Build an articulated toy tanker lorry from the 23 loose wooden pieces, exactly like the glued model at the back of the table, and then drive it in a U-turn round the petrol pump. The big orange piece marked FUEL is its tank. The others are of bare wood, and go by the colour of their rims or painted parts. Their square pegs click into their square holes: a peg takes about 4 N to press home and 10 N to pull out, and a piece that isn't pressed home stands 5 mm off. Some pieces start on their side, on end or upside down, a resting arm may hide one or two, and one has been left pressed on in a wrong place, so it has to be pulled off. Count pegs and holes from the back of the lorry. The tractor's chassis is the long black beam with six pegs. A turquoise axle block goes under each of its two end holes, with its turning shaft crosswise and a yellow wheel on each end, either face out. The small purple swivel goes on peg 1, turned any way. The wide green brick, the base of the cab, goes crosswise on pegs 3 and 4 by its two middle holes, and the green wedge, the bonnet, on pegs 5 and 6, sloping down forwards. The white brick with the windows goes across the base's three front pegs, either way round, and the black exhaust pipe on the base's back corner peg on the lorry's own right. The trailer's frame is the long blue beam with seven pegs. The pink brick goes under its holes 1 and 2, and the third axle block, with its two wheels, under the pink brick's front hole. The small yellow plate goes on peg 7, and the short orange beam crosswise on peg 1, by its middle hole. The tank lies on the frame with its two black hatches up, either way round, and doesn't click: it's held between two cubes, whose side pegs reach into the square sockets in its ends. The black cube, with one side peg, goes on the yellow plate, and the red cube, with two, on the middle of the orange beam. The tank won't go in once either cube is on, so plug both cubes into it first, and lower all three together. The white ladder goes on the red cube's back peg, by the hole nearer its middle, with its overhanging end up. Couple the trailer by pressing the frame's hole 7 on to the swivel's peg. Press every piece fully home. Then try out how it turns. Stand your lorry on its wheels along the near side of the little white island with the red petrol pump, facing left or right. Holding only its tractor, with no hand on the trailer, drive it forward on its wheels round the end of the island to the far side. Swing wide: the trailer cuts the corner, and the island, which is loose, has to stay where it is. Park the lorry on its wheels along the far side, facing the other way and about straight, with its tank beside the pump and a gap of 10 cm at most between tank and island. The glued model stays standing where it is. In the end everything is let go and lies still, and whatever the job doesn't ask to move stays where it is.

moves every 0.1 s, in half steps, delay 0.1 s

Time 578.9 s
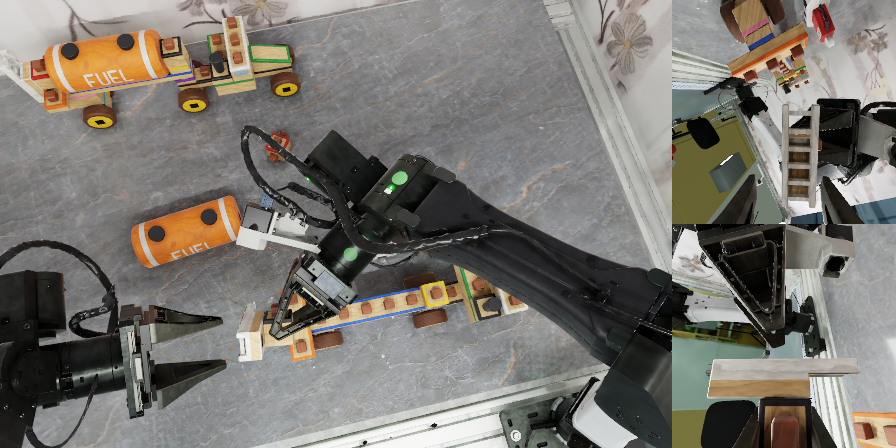C574 R484640260433527431494591541031 L469638257593532518496460592047

R503502497 L512480503498500489500
R500504502 L508480500498500489500
R500506502 L509480498500502490500
R500506502 L507480495500502490500
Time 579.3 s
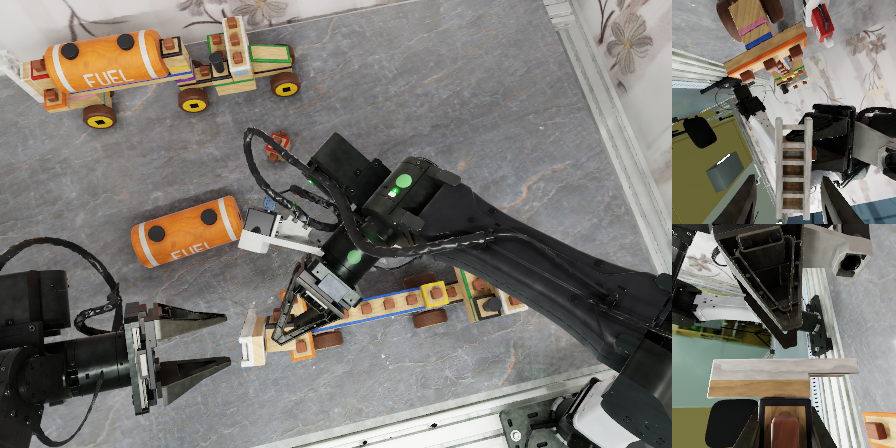C574 R485639259433525430493592540031 L470639258593532519495461592047

R500506502 L507480495500502490500
R500506502 L507482495500500492500
R500506502 L505486497499500494500
R500504502 L502490498
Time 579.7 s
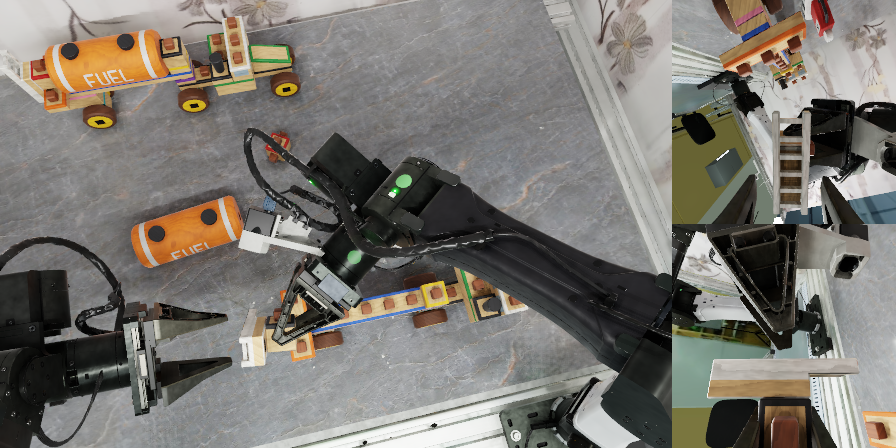C574 R485639259433525430493592539031 L471637257594529518494462592047

R498504502
R498504502
R498504502
hold
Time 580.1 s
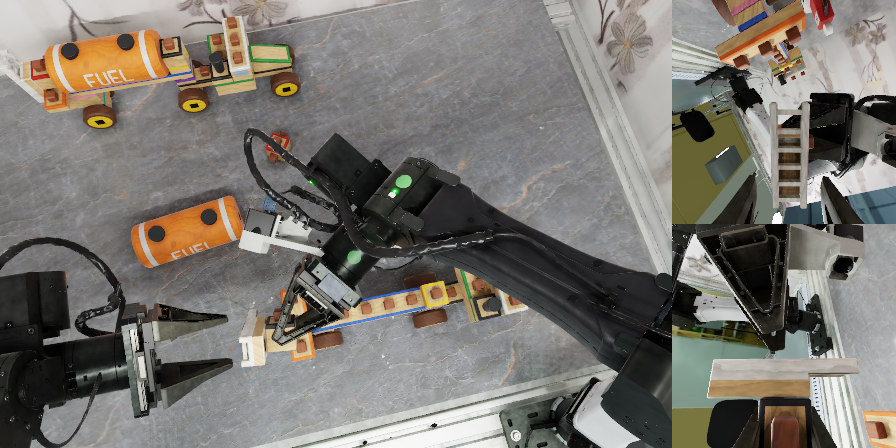C574 R485639259433525430494592539031 L471636257594528518493461592047

hold
hold
hold
hold
